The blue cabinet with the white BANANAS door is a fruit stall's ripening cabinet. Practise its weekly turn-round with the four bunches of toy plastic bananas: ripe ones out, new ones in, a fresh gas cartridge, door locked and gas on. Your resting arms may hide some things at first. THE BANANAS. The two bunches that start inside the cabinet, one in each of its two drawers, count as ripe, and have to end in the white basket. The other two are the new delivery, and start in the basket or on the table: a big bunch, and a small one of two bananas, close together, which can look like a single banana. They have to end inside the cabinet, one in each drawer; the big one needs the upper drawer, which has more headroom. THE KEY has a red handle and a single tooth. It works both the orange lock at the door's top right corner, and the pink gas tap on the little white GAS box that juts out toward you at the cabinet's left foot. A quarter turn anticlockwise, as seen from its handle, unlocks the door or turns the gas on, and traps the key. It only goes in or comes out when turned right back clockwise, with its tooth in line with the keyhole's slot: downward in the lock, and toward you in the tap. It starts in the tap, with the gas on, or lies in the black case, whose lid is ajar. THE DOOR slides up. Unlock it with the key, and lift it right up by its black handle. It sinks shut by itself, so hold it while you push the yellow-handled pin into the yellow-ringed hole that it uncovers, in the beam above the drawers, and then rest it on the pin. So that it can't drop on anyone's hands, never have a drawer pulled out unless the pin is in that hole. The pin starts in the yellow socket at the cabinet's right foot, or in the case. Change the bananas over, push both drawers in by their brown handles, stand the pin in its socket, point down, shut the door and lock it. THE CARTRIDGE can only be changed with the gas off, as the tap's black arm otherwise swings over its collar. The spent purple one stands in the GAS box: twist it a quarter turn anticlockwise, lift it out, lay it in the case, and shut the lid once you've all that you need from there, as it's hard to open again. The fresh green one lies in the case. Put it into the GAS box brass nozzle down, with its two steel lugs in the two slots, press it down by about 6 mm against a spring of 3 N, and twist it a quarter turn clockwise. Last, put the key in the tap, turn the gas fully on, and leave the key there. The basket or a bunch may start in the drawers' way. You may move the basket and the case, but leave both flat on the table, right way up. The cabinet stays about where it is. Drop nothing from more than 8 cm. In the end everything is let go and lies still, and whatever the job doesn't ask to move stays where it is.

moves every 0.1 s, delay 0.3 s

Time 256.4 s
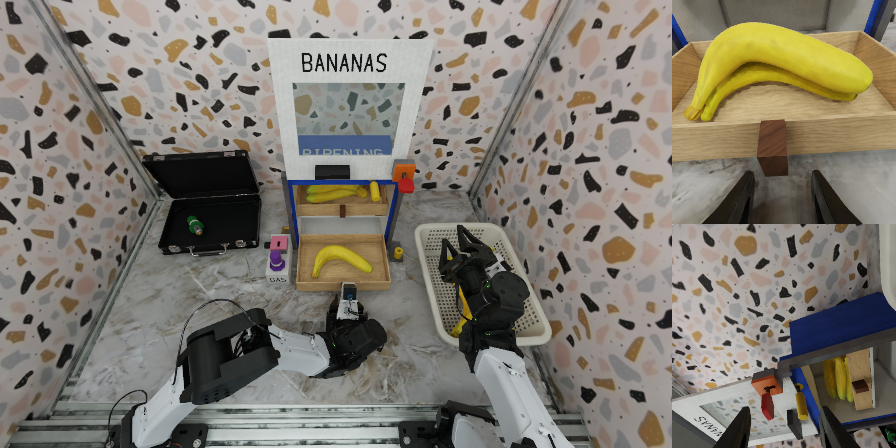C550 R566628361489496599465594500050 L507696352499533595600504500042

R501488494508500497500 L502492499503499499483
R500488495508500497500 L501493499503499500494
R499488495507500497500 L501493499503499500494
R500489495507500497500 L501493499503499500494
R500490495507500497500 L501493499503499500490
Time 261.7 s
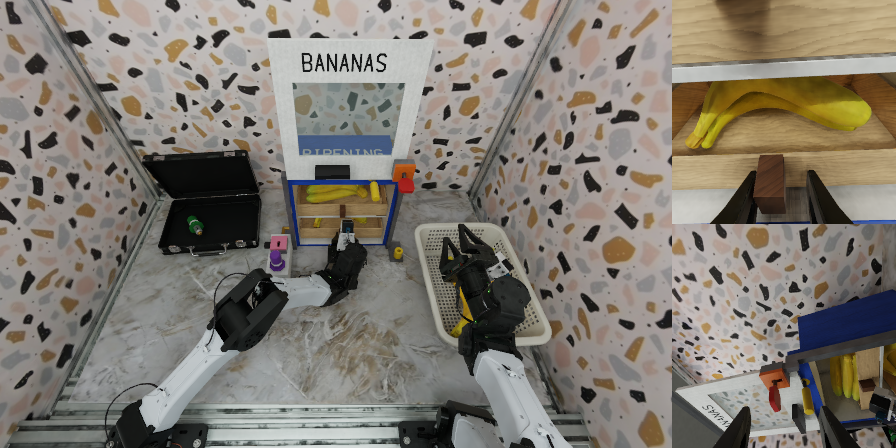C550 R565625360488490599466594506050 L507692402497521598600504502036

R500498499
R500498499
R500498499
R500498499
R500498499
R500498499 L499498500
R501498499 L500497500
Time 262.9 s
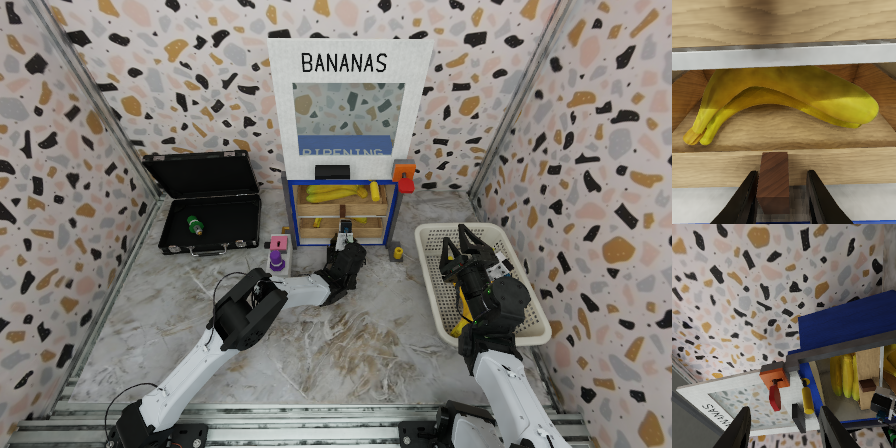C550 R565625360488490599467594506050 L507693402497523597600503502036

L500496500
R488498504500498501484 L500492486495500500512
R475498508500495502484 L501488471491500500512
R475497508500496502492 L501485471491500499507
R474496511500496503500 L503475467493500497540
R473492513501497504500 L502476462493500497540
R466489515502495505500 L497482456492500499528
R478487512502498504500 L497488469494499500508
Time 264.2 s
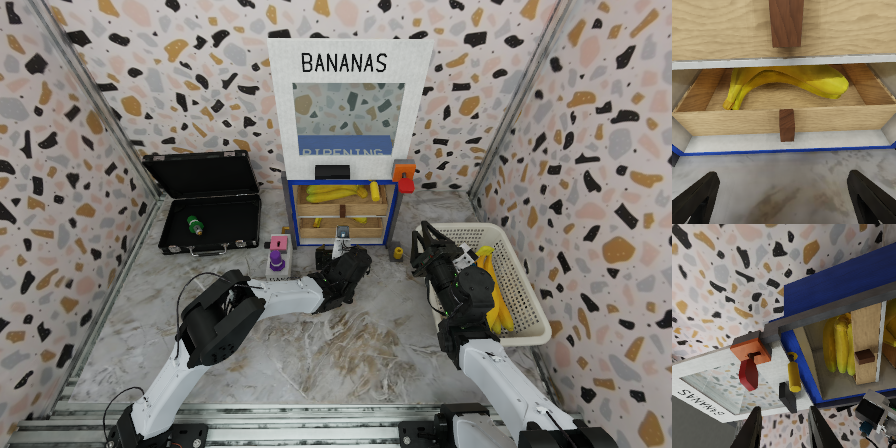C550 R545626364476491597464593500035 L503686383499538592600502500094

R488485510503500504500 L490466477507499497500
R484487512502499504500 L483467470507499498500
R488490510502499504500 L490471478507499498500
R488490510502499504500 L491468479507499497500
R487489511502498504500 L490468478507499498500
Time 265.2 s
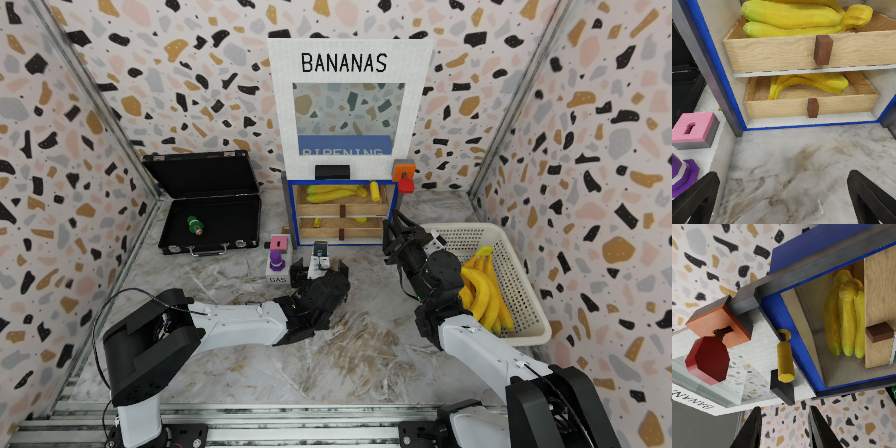C550 R530624371468488594460592498035 L491669362501533594600502498094

R495492512 L491468484506500501500
R494492511 L494466488507499501500
R494491512 L496464492507500502500
R493491514 L496458492507500503500
R494492512 L497465493506500502500
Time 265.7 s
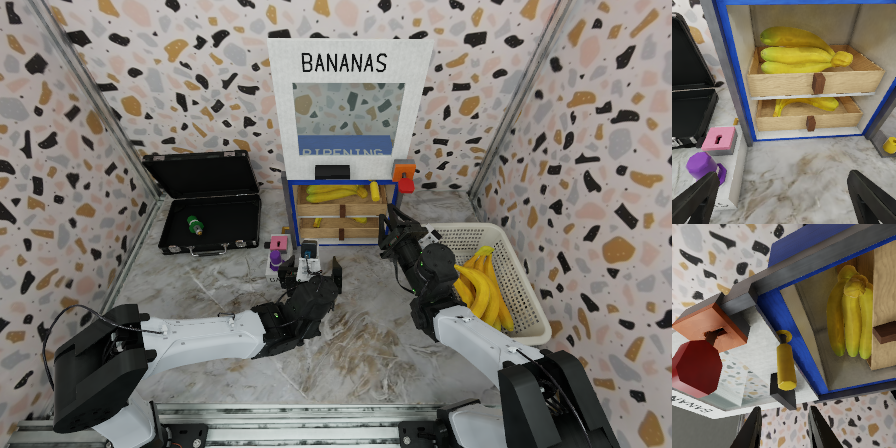C550 R528623374468488594460591498035 L487656356504526597600499497094

R496494508 L502463501506500502500
R497494505 L508462508507500503500
R497494504 L511455513507501502500
R497494504 L514454519507501502500
R497494504 L517458525507501502500
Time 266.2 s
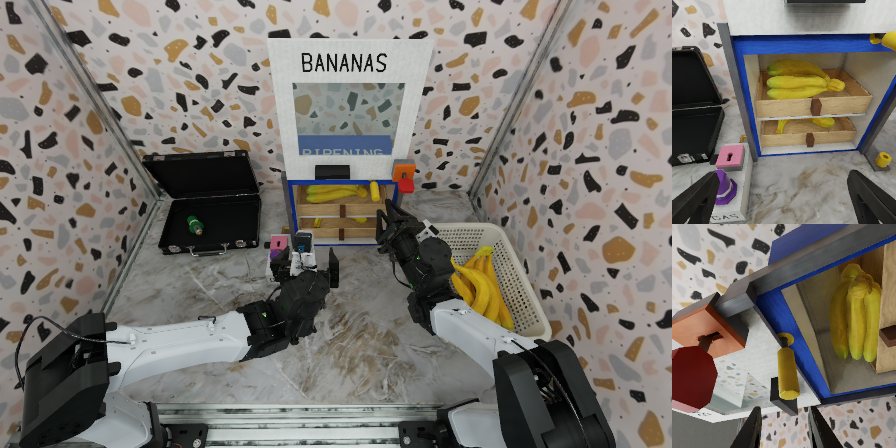C550 R527622376468488594459591498035 L486644355505519598600499495094

R498494504 L519464529506502503500
R497494504 L518483522503502505500
R498496504 L519487522503503505500
R498497504 L520486522503503504500
R498498504 L520482524503503503500
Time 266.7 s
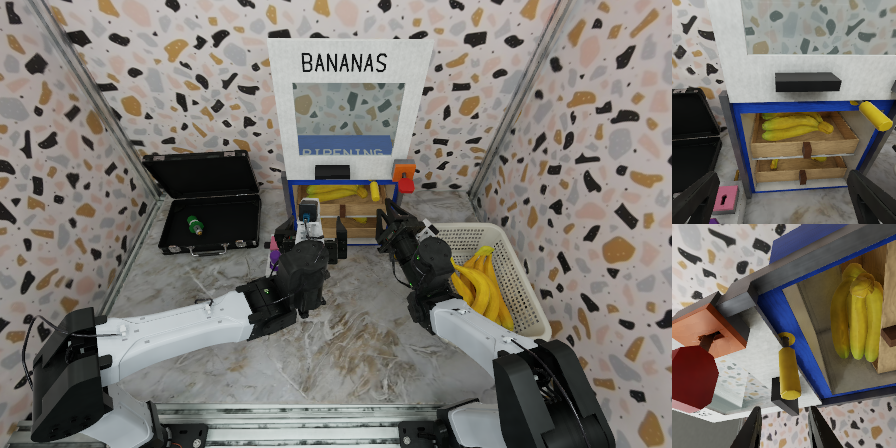C550 R527622376468487594459591499035 L490625363505510599600498496094

R498497503 L518483522503502503500
R498497503 L514491516502502503500
R498497503 L513499515500502504500
R498497503 L511505516499502504500
R498497503 L511506517499502504500
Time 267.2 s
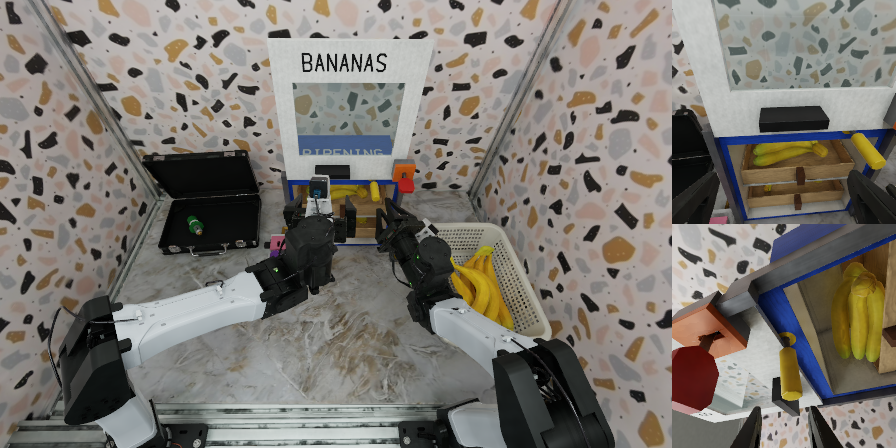C550 R527622377468487594459591499035 L494617371506505600600498494094

R498497503 L509506513500501503500
R499497502 L510506511500501503500
R500498501 L510505511500501503500
L510503513
L508503514
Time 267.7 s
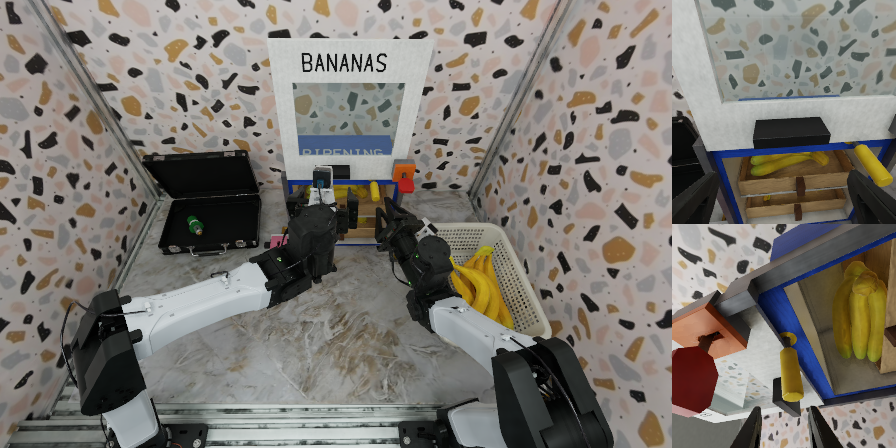C550 R527621377468487594458591499035 L495616375506505600600499494094

L508504512
L509505509
L509506506499502502500
L509506505
L508506505
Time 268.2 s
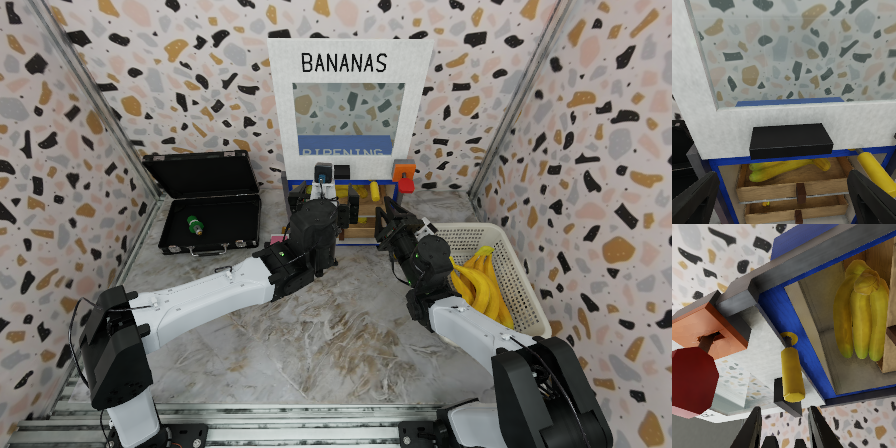C550 R527621377468487594458591499035 L496616378506505600600499494094

L508505505
L507504504
L507504504
L507504504
L507504504
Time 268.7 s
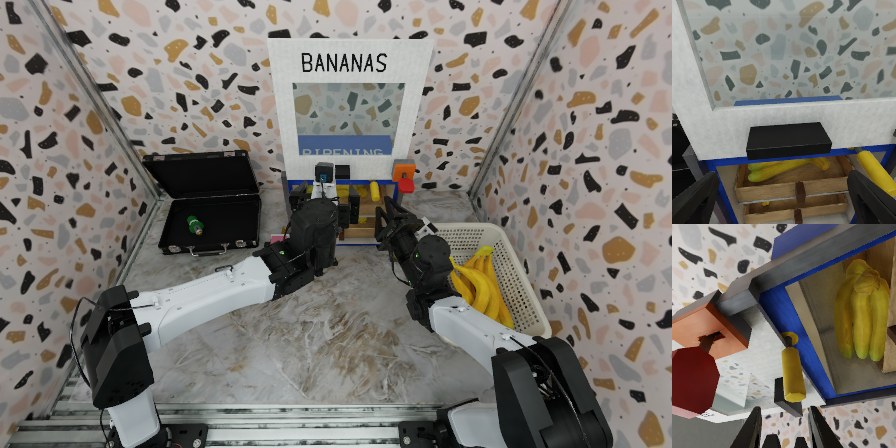C550 R527621377468486594458591499035 L496616378507505600600500493094

L507504504
L506504504
L505504503
L503501501
L501499501
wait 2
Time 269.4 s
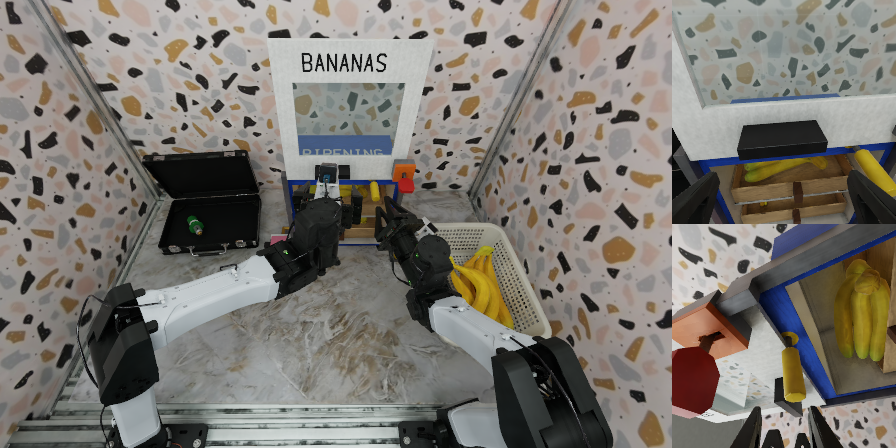C550 R527621377468486594458591499035 L498618379508506600600501492094

hold
L501500509
L502501518
L502502524
L502505524
L503505520
L504503518
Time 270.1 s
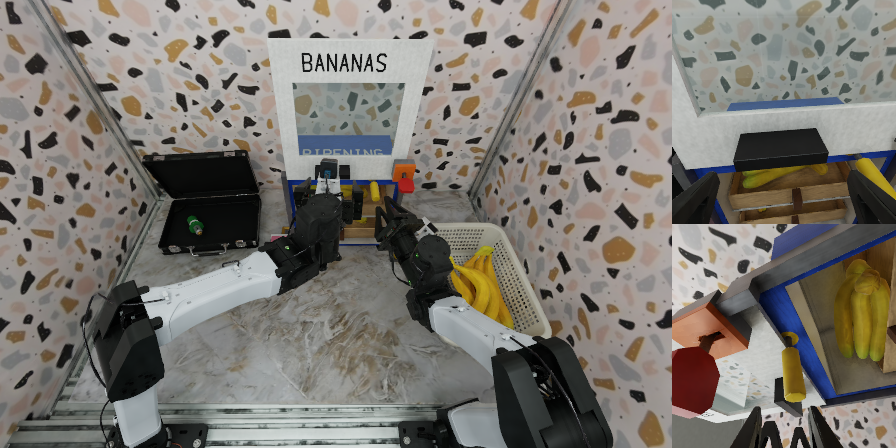C550 R527621377468486594458591499035 L498616383507505600600500493094

L504502511
L502502506
R494500508 L502503501500501501460
R488500515 L502502500500501501460
R486500519 L502502500500500501460
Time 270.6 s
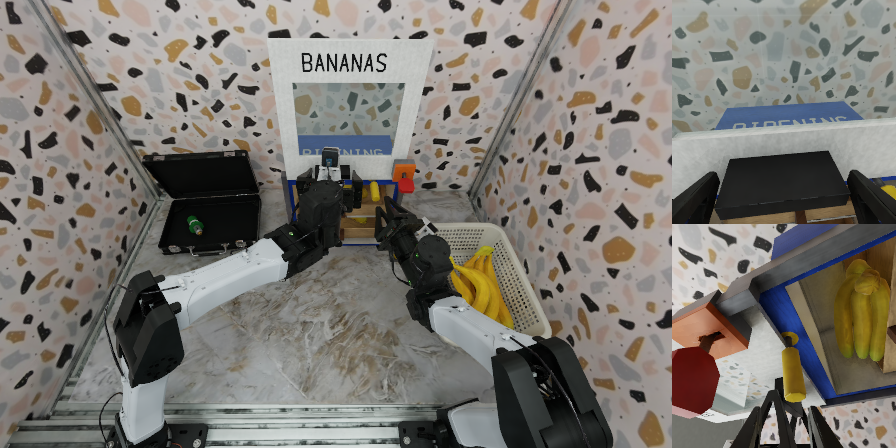C550 R527621377468486594458591499035 L499617391507506600600500493094

R488501517 L501502500500500501460
R492499515 L501502500500500501460
R494497515 L501502500
R496498510
R498500504
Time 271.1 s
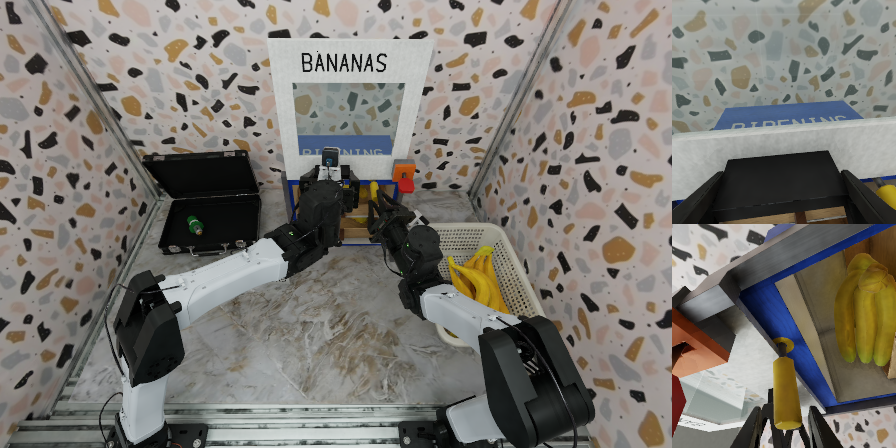C550 R523621383467487594458591498035 L499618391508506600600501492082

R499502500
R499502500
R499503500499501500466 L501492500
R499502500499501500466 L501482500
R499502500500501500483 L501472500
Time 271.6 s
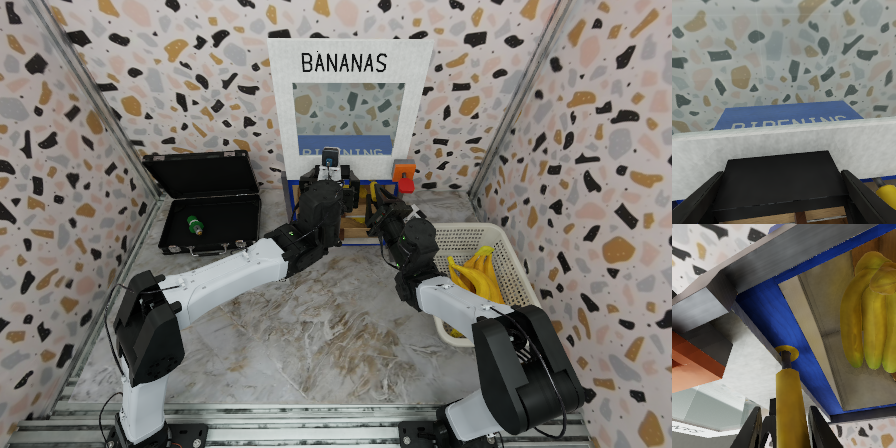C550 R522620387468486594457590499035 L499618391508506600600501492082

R499502500500500500483 L501465500
R499502500500500500483 L501464500504501500490
R499502500 L501464500505501500490
R499502500 L501465500505501500490
R499502500 L501465500505501500490
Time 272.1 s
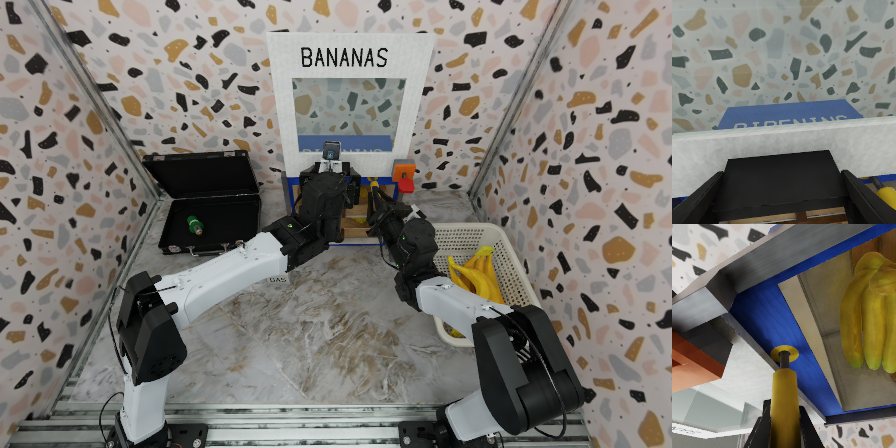C550 R522620387468486594457590499018 L499615391506510599600502493082

R499502500 L501469500506501499490
R499502500 L501475500506501499490
R499502500 L501475500507502499490
R499502500 L501478500507502499490
R499502500 L501481500507502499490
